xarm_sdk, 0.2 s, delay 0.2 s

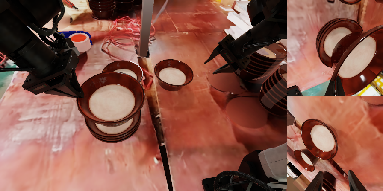R 336 -315 156, 31 32 -89, -68 -58 -45, 41. L 224 90 185, -3 -42 -91, -2 -91 42, 2. Camera -16 -14 465, 62 -13 -78, -13 -99 7
right.set_servo_cartesian([336.4, -314.7, 156.1, -153.5, 2.4, -48.6])
right.set_gripper_position(375)
left.set_servo_cartesian([224.0, 90.0, 185.2, 155.1, 1.2, -1.9])
left.set_gripper_position(23)

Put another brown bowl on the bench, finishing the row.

right.set_servo_cartesian([322.2, -282.3, 154.5, -153.7, 2.0, -43.0])
right.set_gripper_position(387)
left.set_servo_cartesian([239.0, 105.2, 197.1, 155.0, 1.2, 0.6])
left.set_gripper_position(0)
